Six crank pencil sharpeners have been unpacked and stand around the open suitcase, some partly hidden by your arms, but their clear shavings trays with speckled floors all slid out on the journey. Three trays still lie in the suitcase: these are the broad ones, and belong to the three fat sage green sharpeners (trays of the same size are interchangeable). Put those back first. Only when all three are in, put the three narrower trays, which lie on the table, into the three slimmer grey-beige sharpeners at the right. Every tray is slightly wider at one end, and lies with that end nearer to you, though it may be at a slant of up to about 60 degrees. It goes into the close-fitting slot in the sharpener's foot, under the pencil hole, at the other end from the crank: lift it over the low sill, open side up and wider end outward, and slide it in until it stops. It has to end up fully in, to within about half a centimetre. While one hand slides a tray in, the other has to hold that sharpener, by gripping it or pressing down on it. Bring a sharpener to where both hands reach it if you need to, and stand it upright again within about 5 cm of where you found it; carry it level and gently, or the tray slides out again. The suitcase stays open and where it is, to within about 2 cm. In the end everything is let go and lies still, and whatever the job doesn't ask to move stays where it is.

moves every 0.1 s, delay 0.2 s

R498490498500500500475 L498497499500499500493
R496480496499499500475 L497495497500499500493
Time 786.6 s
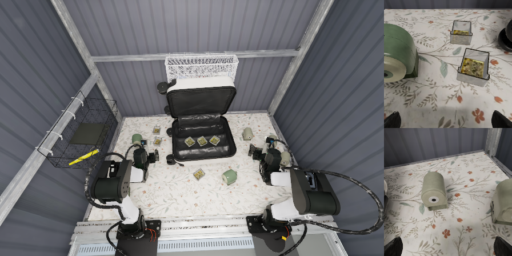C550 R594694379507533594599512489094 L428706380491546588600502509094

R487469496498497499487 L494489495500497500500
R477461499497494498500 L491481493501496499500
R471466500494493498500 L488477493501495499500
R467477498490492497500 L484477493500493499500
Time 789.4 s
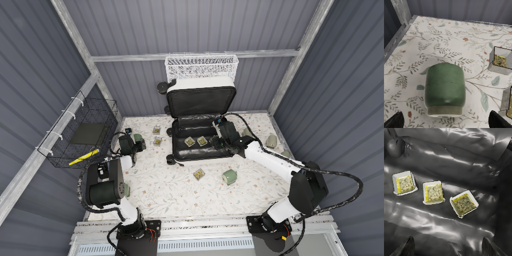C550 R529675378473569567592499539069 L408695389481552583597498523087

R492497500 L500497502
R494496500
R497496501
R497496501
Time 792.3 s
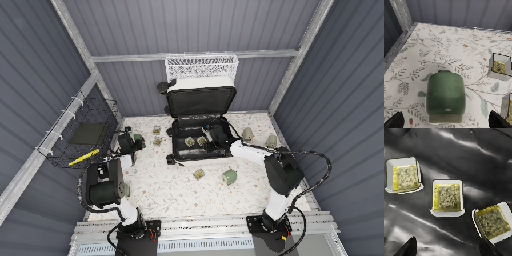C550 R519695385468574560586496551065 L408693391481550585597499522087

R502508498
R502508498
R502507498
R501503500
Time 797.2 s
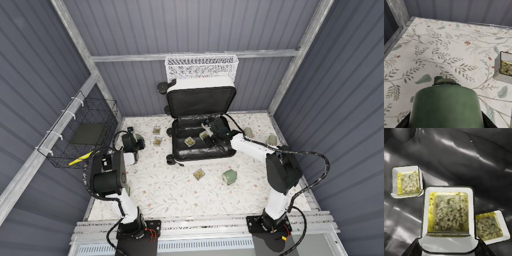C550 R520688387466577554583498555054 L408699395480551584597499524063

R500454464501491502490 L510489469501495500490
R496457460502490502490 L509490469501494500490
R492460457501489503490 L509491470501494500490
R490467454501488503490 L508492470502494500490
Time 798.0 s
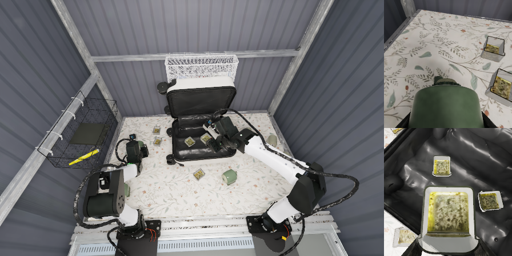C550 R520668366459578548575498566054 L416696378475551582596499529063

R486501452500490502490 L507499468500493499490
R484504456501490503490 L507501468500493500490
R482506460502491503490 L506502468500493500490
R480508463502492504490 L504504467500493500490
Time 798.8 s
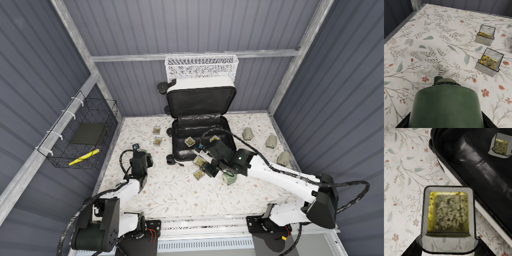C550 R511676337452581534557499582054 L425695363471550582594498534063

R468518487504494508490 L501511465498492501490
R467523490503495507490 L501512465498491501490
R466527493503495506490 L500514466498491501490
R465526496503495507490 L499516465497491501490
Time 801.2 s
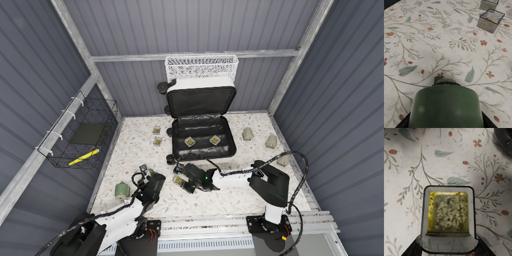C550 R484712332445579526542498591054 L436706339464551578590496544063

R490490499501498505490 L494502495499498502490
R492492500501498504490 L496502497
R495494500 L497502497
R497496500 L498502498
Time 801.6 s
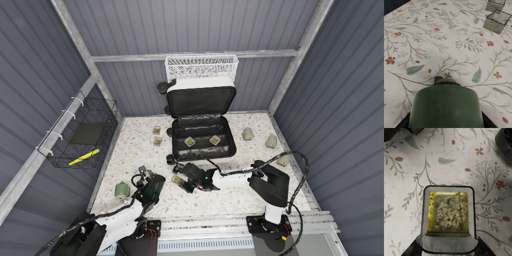C550 R482710332442577526540499592054 L434707338461550577589497546063

R499497499 L499502498
L499502499
L500502499
hold
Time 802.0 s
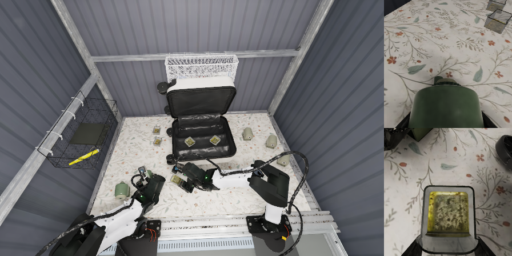C550 R481709332441576526539500592054 L433707338461550577589498546063

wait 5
L500501499499500501515
L500501499500500500515
L499501500495500498511
L500499502490500494500
L502499503484500491500
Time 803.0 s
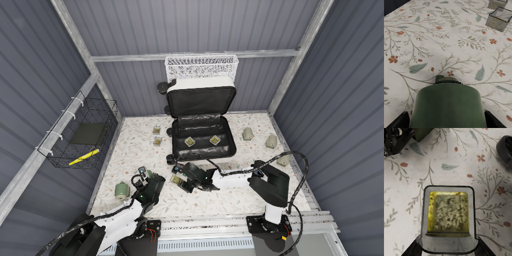C550 R481709332440576526539500592053 L433707337460551577589499547076

L507497505482501487500
L509501502479503486500
L509506498476504486500
L509506497475505486500
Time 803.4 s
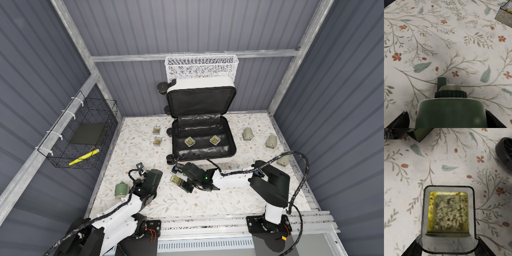C550 R481709332440576526539500592053 L431706338461563568587500550076

L511505497475505485500
L511504497476505485500
L512502497477505484500
L512502496477505484500
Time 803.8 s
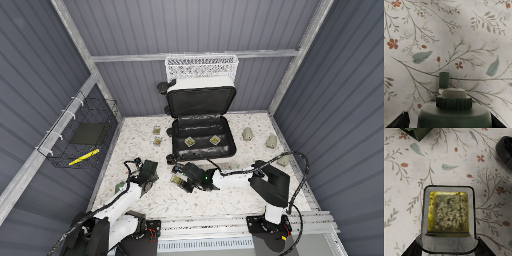C550 R481709332440576526539500592053 L431707338468581549586502551076

L512501496477505484500
L512500496477505484500
L511500496477504484500
L511499495477504483500
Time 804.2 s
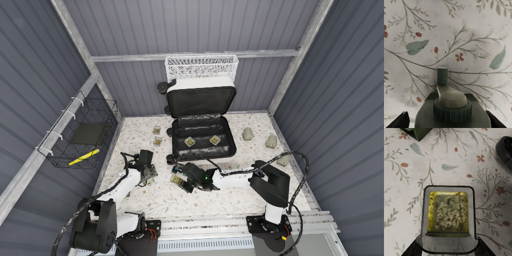C550 R481709332440576526539500592053 L431707338478592532586503551076

L511499494477503483500
L511498493477503483500
L511497492477503483500
L511496491477502483500
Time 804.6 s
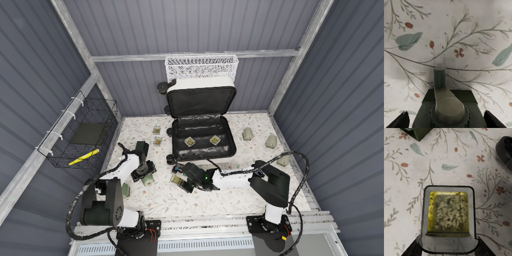C550 R481709332440576526539500592053 L431707339490599510586504550076

L511495490476502483500
L511495489476501483500
L510494488475501483500
L510493487475500483500
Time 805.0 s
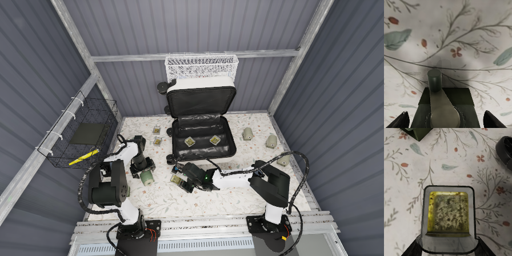C550 R481709332440576526539500592053 L431708340502599490587503549076

L510492486474500483500
L511491485475500484500
L511490485475499484500
L511489484481499488500
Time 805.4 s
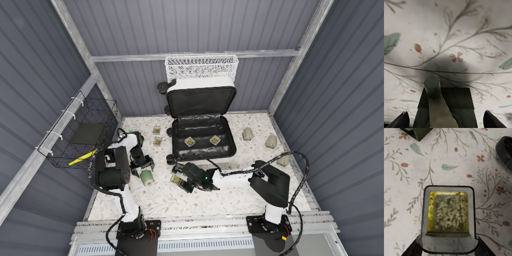C550 R481709332440576526539500592053 L431708341514593467588504547076

L510488485487498490500
L510488485491498492500
L509489488493498493500
L508490490494498494500
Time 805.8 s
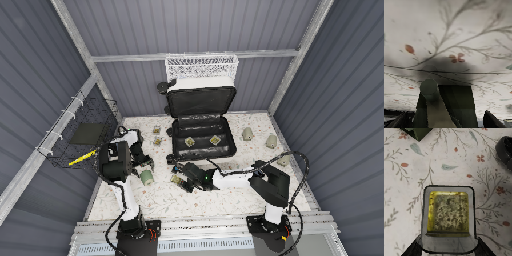C550 R481709332440576526539500592053 L431708340519587455589504546076

L508491491494497495500
L507492493495498496500
L505494495496498497500
L503497496497499498500
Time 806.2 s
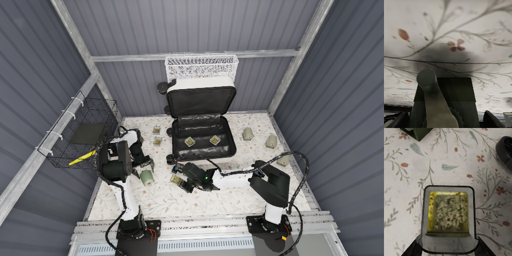C550 R481709332440576526539500592053 L433707339523585453588502547076

L501499498
hold
hold
hold
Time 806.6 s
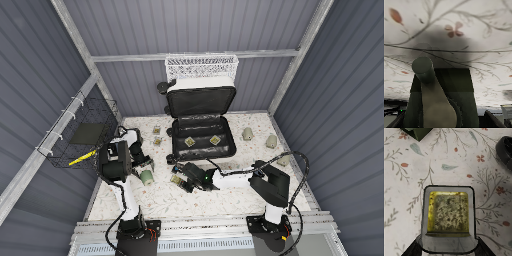C550 R481709332440576526539500592053 L434705338526583451588501548076

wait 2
L499501500501500501493
L499501500501500501493
L499501500501500501486
L499501500501500500486
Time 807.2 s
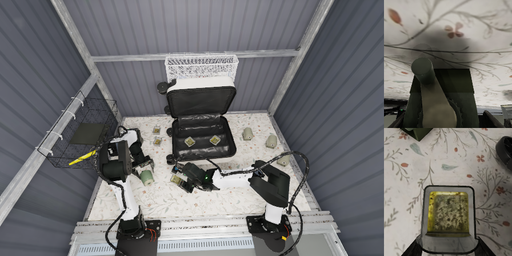C550 R481709332440576526539500592053 L434705338526583450588501548072

L505493498500498500486
L510486495500495500486
L522480492500488500493
L532474490501481500493
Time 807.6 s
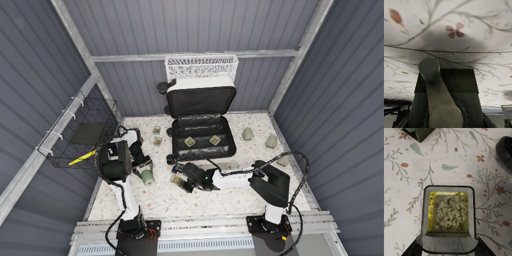C550 R481709332440576526539500592053 L434705338526583450588502548063

L536471492500476499493
L534471498500473499490
L528476506499471498490
L525479509498471498490
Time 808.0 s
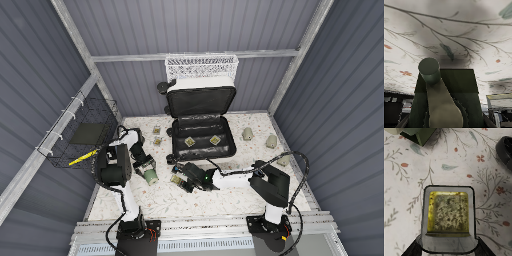C550 R481709332440576526539500592053 L441700336532584456579502561063

L523487514499472498490
L520492517500474498490
L517494517502479498490
L515497513502484498490
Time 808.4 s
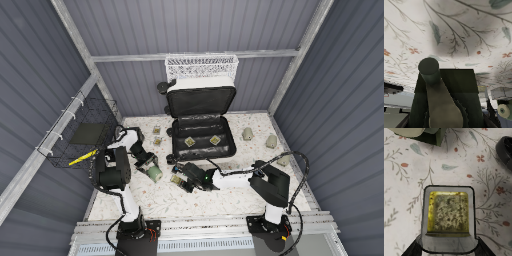C550 R481709332440576526539500592053 L446696339542583464561504579063

L515499509502488498490
L515501506502490497490
L515501505503492497490
L514500505503493497490
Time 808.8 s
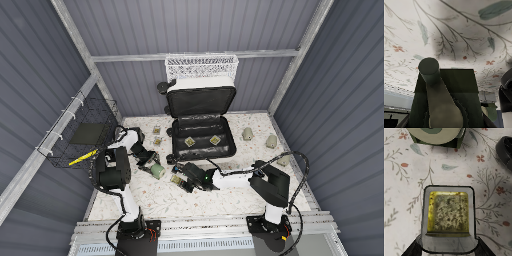C550 R481709332440576526539500592053 L448698342547583470549505587063

L513499506504493498490
L513498506504494497490
L511496504504495497490
L509494504504497497490
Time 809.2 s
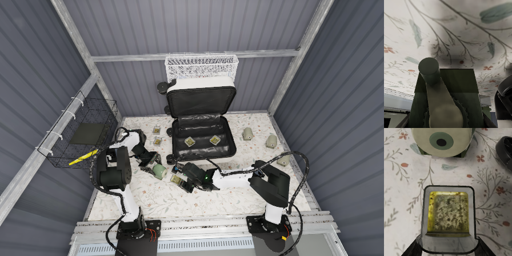C550 R481709332440576526539500592053 L450700343548583472544505590063

L508492503504498497490
L508492502503498497490
L508491502503498497490
L508491502503498497490
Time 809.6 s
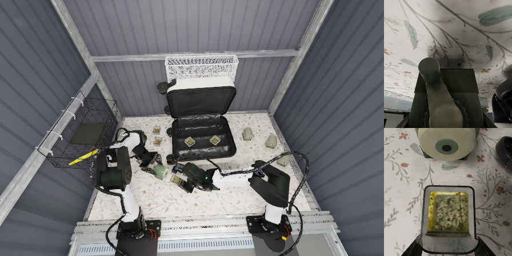C550 R481709332440576526539500592053 L451701344549583473542505591063

L507493501503499498490
L505496501
L502499500
hold
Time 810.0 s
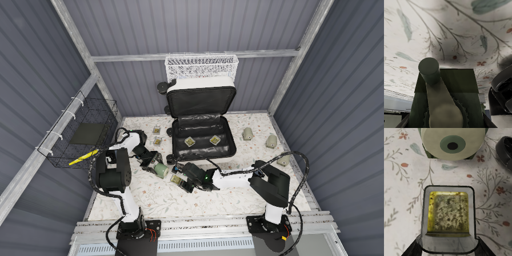C550 R481709332440576526539500592053 L452699344550583476541502591063

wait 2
R497505502 L499501499
R494508504501500501490 L498501497
R489507506501500502490 L498500498
R486507507 L498499499
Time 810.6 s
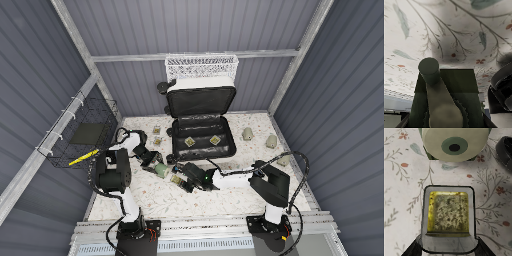C550 R481709332440576526539500592053 L453699344551583476541501591063

R485507507
R487506506501500501490
R489506505
R491508505
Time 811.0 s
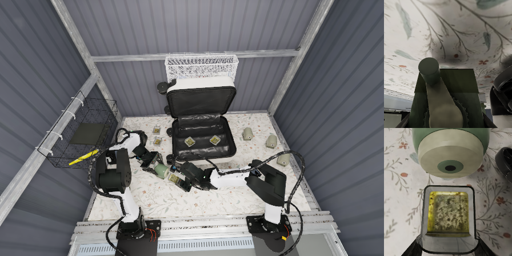C550 R478709333439575526539500592053 L453699343551583475541502591063

R490508505500500500490
R490507504
R492506504
R495506502
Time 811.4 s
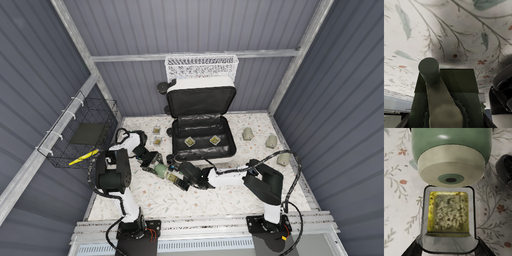C550 R476709335438574527539499592053 L453699344551583476541501591063

R496506502
R496506502
R496506502
R497506501
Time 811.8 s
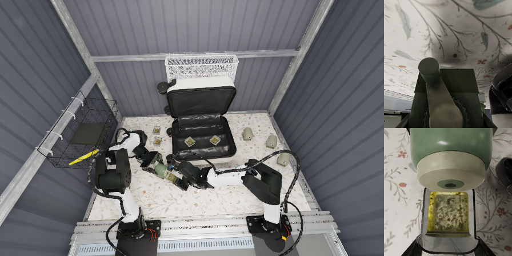C550 R475709335438574527539499592053 L453699344551583476541501591063

R499505500
R500503500
hold
hold
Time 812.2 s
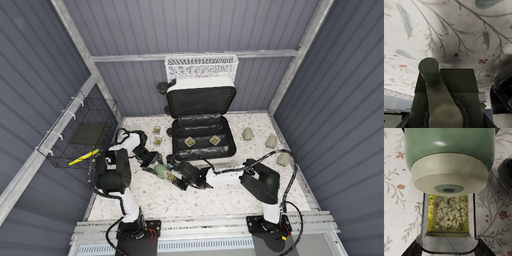C550 R474710336438574527539499592053 L453699343551583476541501591063

R501498500 L500500501501501500490
R501495500
R501492499
R501490499500500500490 L500500501
R503488499
R504487498 L500501501
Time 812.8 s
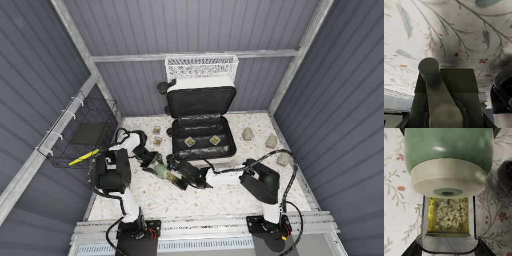C550 R473709336437573527539499592053 L453699343551583476542501591063

R503487499
R503486499
R502487499
R501488500 L500500501499500501490
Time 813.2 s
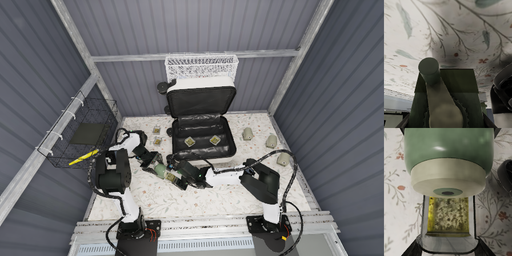C550 R473709336438574527539499592053 L453699343551583476542501591063

R500488500
R498489501 L500500502497500501490
R498491501 L499501500497500501490
R498494501 L499502499496500501490
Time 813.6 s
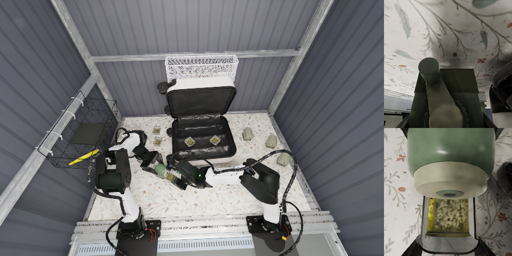C550 R473708336438574527539499592053 L453699344551583476542500591063

R497498502 L499505495499500500490
R495500502 L498506495502500498490
R494501503499500498490 L499506495502500498490
R493500504 L501504497502500498490
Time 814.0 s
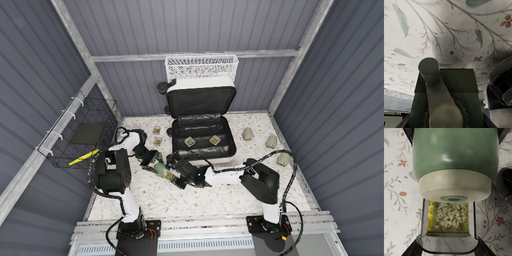C550 R472708337438573527539499592053 L453698344550583477542500591063

R492498504
R493498505499500498490 L501500501501500499490
R496498503
R496498503
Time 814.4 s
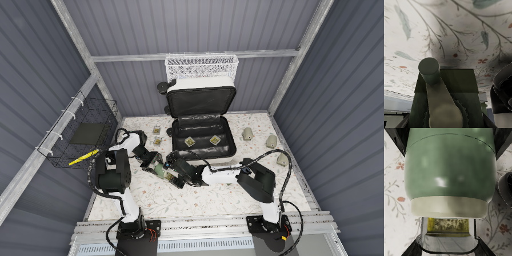C550 R469708337439574526539499592053 L453699343551583476542500591063

R496499503 L502500501500499500490
R496499503 L502500502
R495499504 L501500502
R495499504
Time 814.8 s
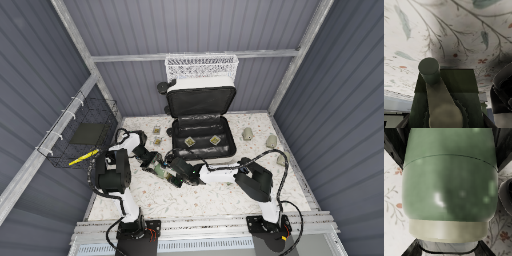C550 R467708338439575526539499592053 L453699343551583476542500591063

R494498504
R494498504 L501499501
R494498504 L501499500
R494498504
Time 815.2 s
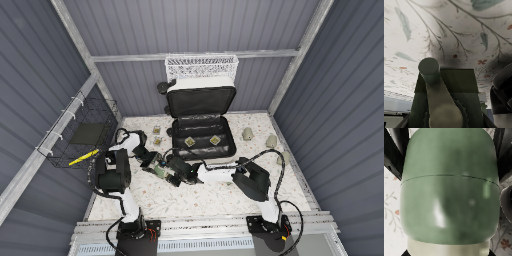C550 R465708339440575526539499592053 L452699344550583476542500591063

R494498504
R493498504
R495498503
R497498502
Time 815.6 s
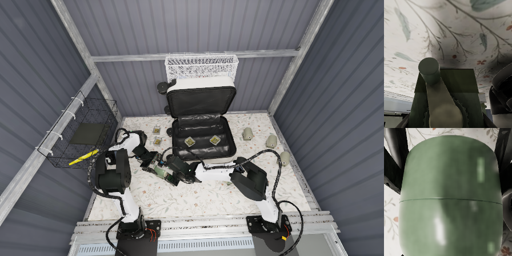C550 R463708340440576526539499592053 L452699344550583477542500591063

R500499501
hold
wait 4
R500499501500500500527
R500499501500500501527
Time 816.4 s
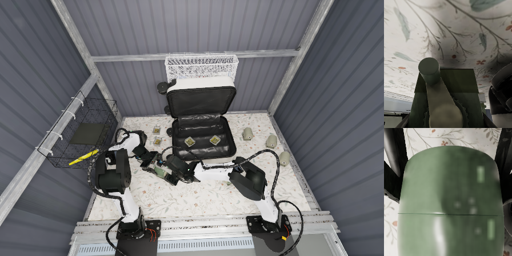C550 R462708341440576526539499592053 L452699344551583477542500591063

R500500501500500500517
L498501498
R503500499 L498501498
R506499497 L498501498
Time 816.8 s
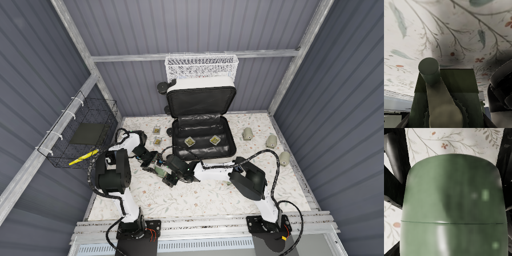C550 R461708341440575526539499592079 L453699344552582477541499591063

R512495494 L498501498
R519491491 L498502499
R527485488 L497501499498502500490
R530475486 L495500499498502499490
R530470486 L495494495497507498490
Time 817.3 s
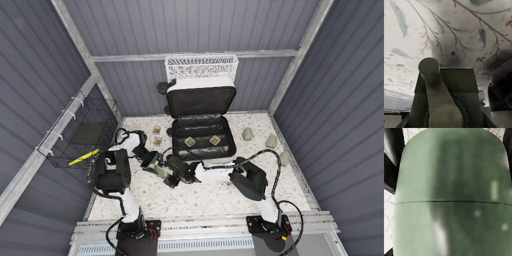C550 R464709340441577526539499592079 L453699344552582477541499591063

R530472485 L495489492497510497490
R526480487 L497488487497515497490
R523487489 L498491480497519498490
R517494492 L496498477497522499490
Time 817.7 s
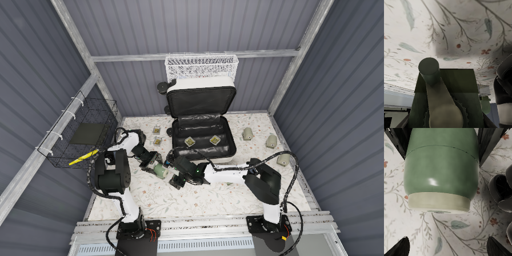C550 R472701336439575527539499592079 L453696342553581473547499588063

R514498494 L494502478497524501490
R511500495 L489508481498525502490
R510499495 L483514484499525502490
R510499494 L470519491499524503490
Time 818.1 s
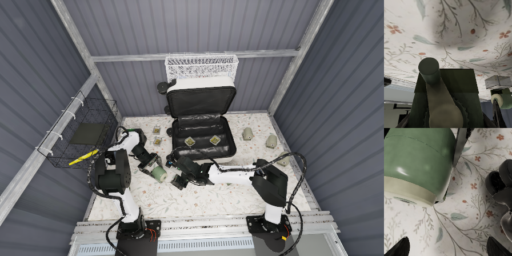C550 R474699335439574527539499592079 L452694336549580465560499580063

R510499494 L463523496499524504490
R508498496 L468519498498518504490
R504498498 L469515503499515503490
R502500499 L472511508500512503490
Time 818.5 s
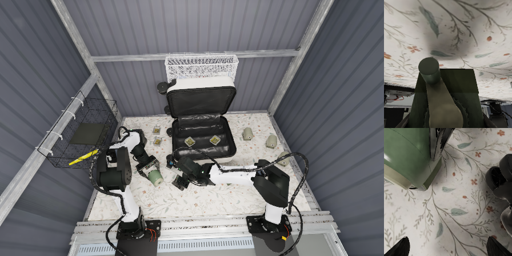C550 R476699334440575526539499592079 L446698333538581456577499563063

R501502499 L472510510500510503490
L475510507498509503490
L479508504497508502490
L483507503497507502490
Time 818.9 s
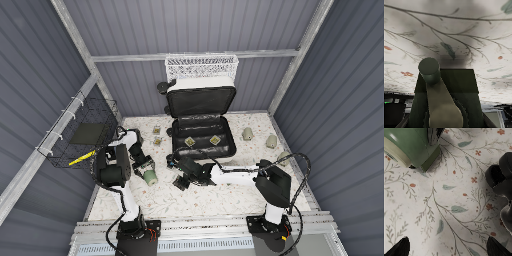C550 R477699334440576526539499592079 L438701335532583455583498556063

L486507502497505502490
L488508501497504502490
L489510501496503502490
L488512502497503502490
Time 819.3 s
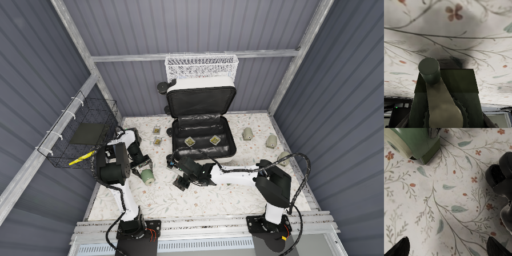C550 R477699334440576526539499592079 L435702337529584454585498552063

L489512503497503502490
L490510503498503502490
L492509504498502502490
L493508504
